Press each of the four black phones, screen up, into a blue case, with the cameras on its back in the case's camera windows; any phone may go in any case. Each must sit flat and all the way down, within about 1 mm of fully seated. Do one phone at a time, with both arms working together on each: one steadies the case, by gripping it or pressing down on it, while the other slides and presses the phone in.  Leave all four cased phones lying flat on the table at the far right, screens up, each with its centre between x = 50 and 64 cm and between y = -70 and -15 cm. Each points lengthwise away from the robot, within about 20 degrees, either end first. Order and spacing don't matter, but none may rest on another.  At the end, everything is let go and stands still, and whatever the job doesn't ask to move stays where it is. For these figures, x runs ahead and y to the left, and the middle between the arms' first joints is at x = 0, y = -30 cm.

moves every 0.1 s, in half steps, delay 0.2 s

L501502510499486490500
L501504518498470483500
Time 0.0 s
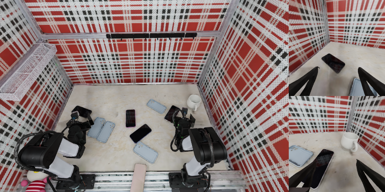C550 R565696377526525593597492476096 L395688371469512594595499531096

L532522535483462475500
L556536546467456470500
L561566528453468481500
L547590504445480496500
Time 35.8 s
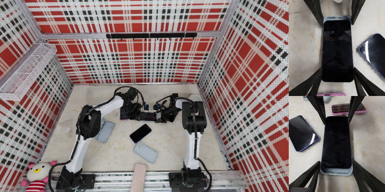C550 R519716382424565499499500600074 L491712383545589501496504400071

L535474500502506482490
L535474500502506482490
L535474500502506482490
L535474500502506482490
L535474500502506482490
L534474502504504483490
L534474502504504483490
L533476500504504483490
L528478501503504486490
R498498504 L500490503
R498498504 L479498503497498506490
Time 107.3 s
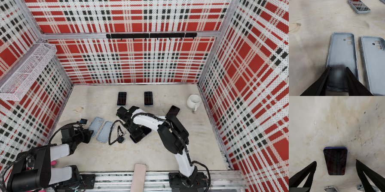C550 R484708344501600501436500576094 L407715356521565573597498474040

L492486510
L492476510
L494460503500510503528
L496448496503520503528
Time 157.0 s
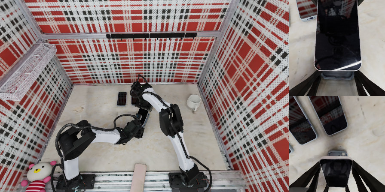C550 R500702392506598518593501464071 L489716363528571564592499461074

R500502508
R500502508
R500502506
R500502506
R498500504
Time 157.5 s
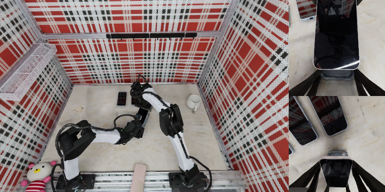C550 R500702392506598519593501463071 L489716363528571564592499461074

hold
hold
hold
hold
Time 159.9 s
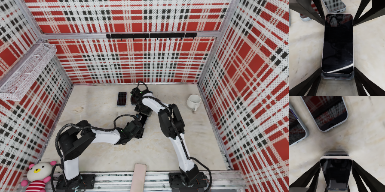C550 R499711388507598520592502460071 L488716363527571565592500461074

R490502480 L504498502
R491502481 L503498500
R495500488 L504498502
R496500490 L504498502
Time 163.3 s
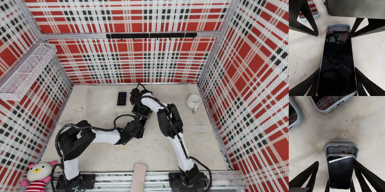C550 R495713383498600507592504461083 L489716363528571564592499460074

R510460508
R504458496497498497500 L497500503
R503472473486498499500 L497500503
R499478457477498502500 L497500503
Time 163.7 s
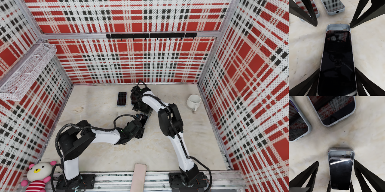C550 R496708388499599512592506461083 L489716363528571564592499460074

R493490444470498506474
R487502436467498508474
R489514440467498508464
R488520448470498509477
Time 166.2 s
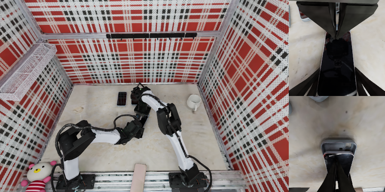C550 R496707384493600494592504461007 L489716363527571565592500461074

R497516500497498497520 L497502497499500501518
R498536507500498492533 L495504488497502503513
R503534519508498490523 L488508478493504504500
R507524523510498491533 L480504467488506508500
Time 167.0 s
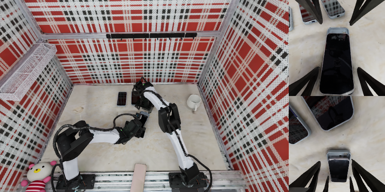C550 R499708391496600501592504461084 L489711363529570565592498461092

R503510486 L476528459485506511500
R502504490 L478532464485506511500
R501502489 L476530465487504509500
R502502487 L477528466487504509500
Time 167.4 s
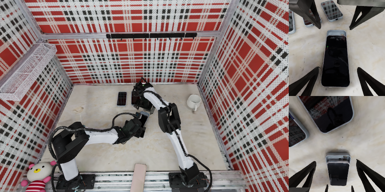C550 R499710391498600502592503461096 L489709362529570565592499460092

R503502489 L479528468487504509500
R500500492 L483524472488504508500
R499494496 L488516481493502504500
R497494497 L493510490
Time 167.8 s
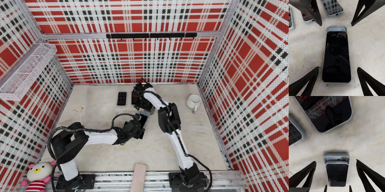C550 R500711390499600500592501461096 L487712359528574561591500459092

R496494498 L497502497
R497494500
R497492500
R497492500
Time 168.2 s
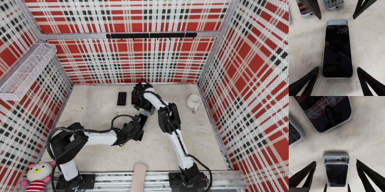C550 R500711390499600500592501461096 L486713358528575560591500458092

R499492501
R499492501
R499492501
R499492501
R499494501
R499494501
R499494501
R499494501
R499494501
R499494501
R500494500
R500494503
R501496501
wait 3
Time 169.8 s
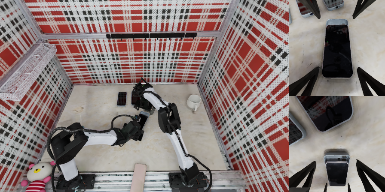C550 R499710390499600501592501461096 L486713358528575560591500458092

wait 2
R494514514506500503500 L514490512513500494500
R487526528511500506500 L524480524525500486500
R490538525511500506500 L511498512515500492500
R492546521507500505500 L492526494498502504500
R501540501500500500500 L486532488492502510500
R509530489493500498500 L485534487491502511500
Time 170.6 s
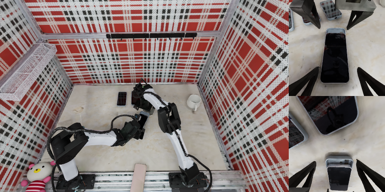C550 R498715392497600504592504461096 L489710360532569565591496459092

R512526484490500495500 L487532485491502511500
R511518485492500497500 L487532485491502511500
R508514490494500497500 L488532487492502510500
R508514490494500497500 L489530488492502510500
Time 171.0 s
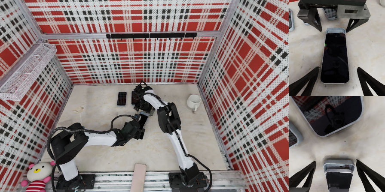C550 R499716391498600503592504461096 L488710360532569565591497459092

R508514490494500497500 L488528490494502508492
R508514490494500497500 L491526490494502508492
R508514490494500497500 L493524493495502507495
R506514492 L499516496
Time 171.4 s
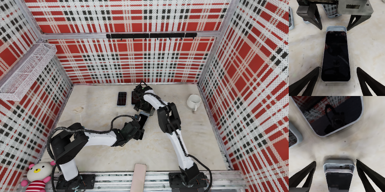C550 R499716391498600503592503462096 L487712359530571564591498459086

R506512495 L500510497
R504510496
R504510496496502498484 L503498500501500499490
R504508496496502498484 L501498501501500499490
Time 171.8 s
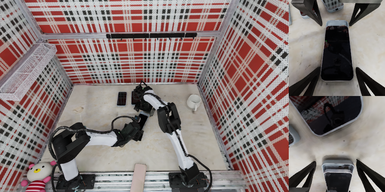C550 R499717390498600502592502462096 L487714358529573562591499458085

R503504497497500500481 L501498501501500499479
R500498500500500500489 L503498500501500499484
R499498501500500500494 L503498500501500499489
R496498501 L503498500501500499490
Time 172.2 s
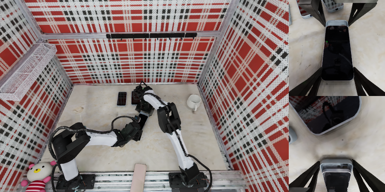C550 R500717389499600501592501462074 L487714358529573562591500458071

L503498500501500499490
hold
R498498504499502501506
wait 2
R494500503
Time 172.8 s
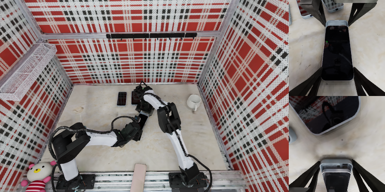C550 R500716389500600501592501462074 L487714358529572563591499458071

R493504501
R493504501
R493504501
R496502501
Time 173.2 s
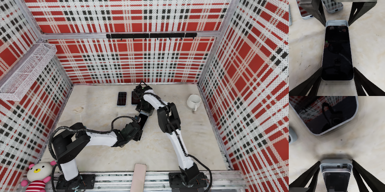C550 R500716390500600500592500462074 L487714358529572563591499458071

R496502501
R497502503
R496502501
R496502501
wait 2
L508484506497500497490
L518468511495500494490
L521450514487500495490
L526434517480500493490
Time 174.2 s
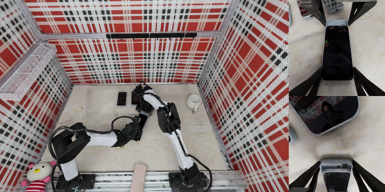C550 R500716390499600500592501461074 L487714358528573562591500459071

L522440515479502498490
L518448514480504505490
L513462515487502504490
L508478517490502504490
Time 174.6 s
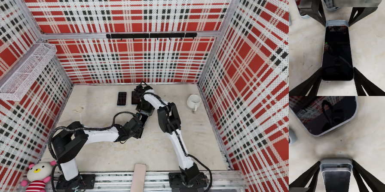C550 R500716390498600500592501460074 L488709360524581554591500459071

L505488514494500500490
L506488513
L508488509
L508488509
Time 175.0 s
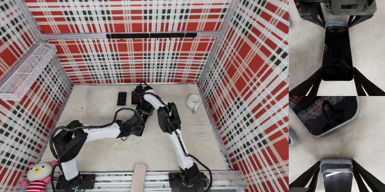C550 R500716390498600500592502460074 L488708360523582552591501459071

L508488509
L508486509
L507488507
L507490507
L507492507
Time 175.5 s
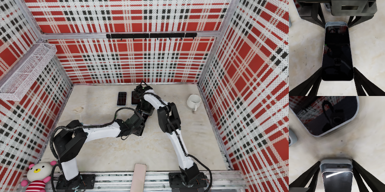C550 R500716390498600500592502460074 L488708361523583551591500459071

L505492506
L507492505
L507492505
L507492505
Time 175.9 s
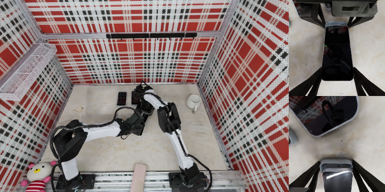C550 R500716390499600500592501460074 L488708361523583550591500458071

L505492506
L505492506
L505492506
L507492505
L507492505
L505492506
L505492506
L504492504
L504494504
L504492504
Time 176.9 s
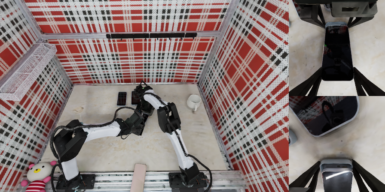C550 R500717390499600500592501461074 L488708361523583550591500458071

L504494504
L504494504
L498492504
L494492505
L496492504
L496492504
L498494504
L501494504
L504496507
L505498509
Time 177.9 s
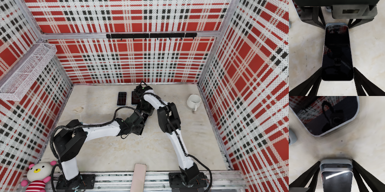C550 R500717390499600500592501461074 L488708362524583550591499458071

L505498506
L503504503
L497510497
L495514494496500504490
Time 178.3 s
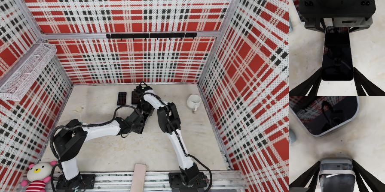C550 R500717390500600500592500461074 L490706364525581552591498459071

L495514494496500504490
L495514494496500504490
L495514494496500504490
L495514494496500504490
L493512493496500504490
L493512493496500504490
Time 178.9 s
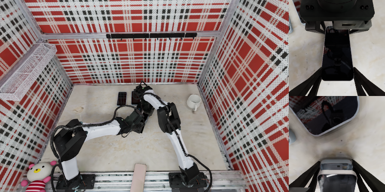C550 R500717390499600500592501461074 L490706364525581552591498459071

L492510494496500504490
L492510494496500504490
L492510494
L493508493
L493508493
L493508493
L493508493
L495506494
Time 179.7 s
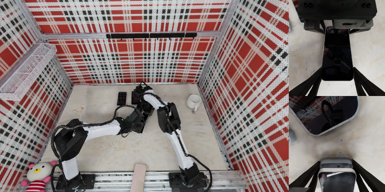C550 R500717389499600500592501461074 L490706364525582552591498459071

R503498503 L496504496
R504498504
R503498503
R504498504
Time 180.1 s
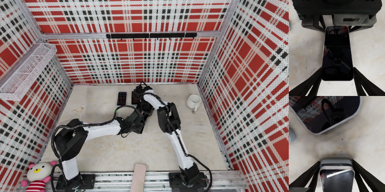C550 R500717389498600499592501461074 L489707363524583550591498459071

R504498504
R504498504
R504498504
R503498503 L499502501
R503498503 L500506500
R503498503 L500512500
R503498503 L500520500
L500522500
L501522501
L500516500
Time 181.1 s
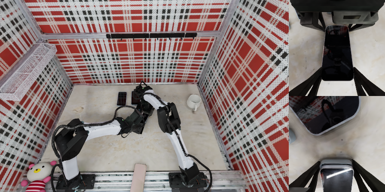C550 R500717389499600500592501461074 L489708363524583550591499459071

L500516500
L500512500
L500510500
L501508501
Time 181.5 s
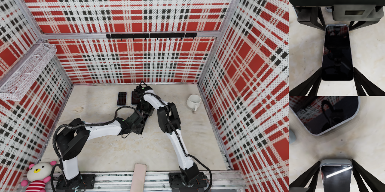C550 R500717389499600500592501461074 L489710363523583550591499459071

L500506500
L503506503
L504506507
L505506509
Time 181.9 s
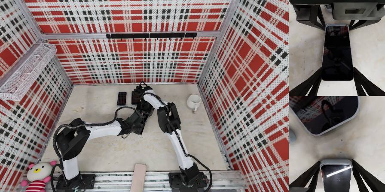C550 R500717390499600500592501461074 L489710363524583551591499459071

L505506512
L504506510
L504504507
L504504504
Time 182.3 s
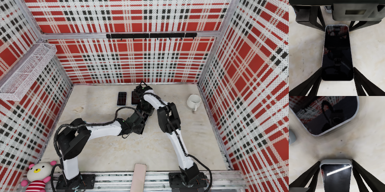C550 R500717390499600500592501461074 L490710364524582552591499459071

R496500498 L503502503
R496500498 L503502503
R496500498 L503502503
R496500498 L504502502
R496500498
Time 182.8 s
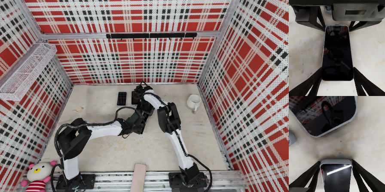C550 R501717390500600500592500461074 L490710365524582552591499459071

R494500497
R494500497
R494500497 L497502497
R494500497 L500504497
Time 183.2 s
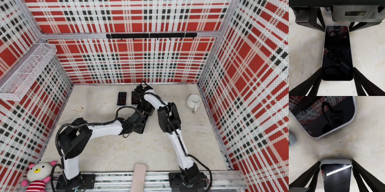C550 R501717390500600501592501461074 L490710365524582552591499459071

R494500497 L499504499
R494500497 L500502497
R494500497 L500502497
R494500497 L500502497
R496500498 L500502497
R496500498 L500502497
R496500498 L500502497
R496500498
R496500498
R496500498
R496500498
R496498498
R496500498
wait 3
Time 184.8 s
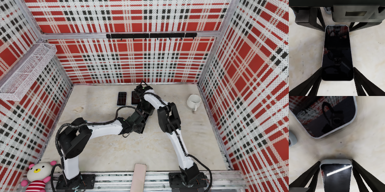C550 R500717391500600501592501461074 L490710365524582551591499459071

L499506499501500501490
L497510497
L497514497504500502490
L497516497506500500490
L496520498510500499490
L496522496511500498490
L497518497510500499490
L497512497507498499490
L499508499504498499514
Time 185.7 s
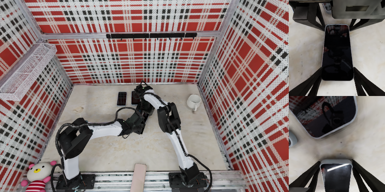C550 R500717391499600501592501460074 L490712365525581554591500458071

L499508499504498499514
L500504500506498497510
R511502503 L497500503507496499500
R511502503 L497500503507496499500
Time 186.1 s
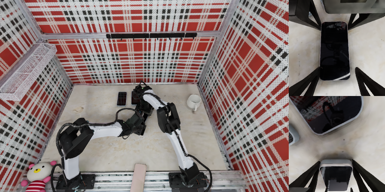C550 R499716390499600501592501461074 L490713364525581553591500458083

R511502503 L497500503506498497500
R510502502 L497482503506498497500
R510502502 L496464501
R510502502 L496454504501510507500
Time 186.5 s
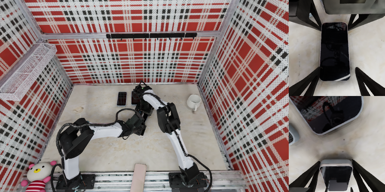C550 R499716390499600501592501461074 L490713365525580554591500458083

R510502502 L497444506499522517500
R510502502 L502440514501542531500
R510502505 L512440525505558538500
R507502505 L516450532511568544474
